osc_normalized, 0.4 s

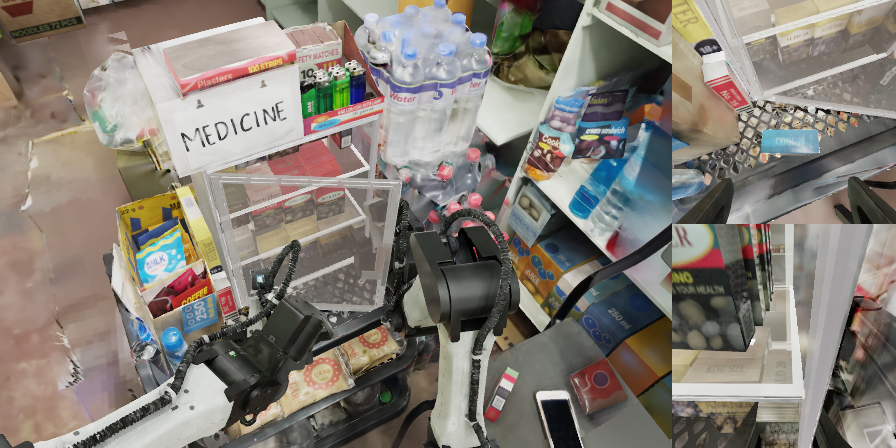R 453 -246 83, 97 17 -17, 17 -99 -1, 30. L 264 -26 132, 71 -12 -70, -18 -98 -1, 80. Camera -127 -4 855, 60 -20 -77, -30 -95 1

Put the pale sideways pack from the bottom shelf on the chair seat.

[-0.049, -0.010, 0.006, 0.003, 0.003, 0.000, 0.38, 0.000, 0.000, 0.000, 0.000, 0.000, 0.000, -0.70]
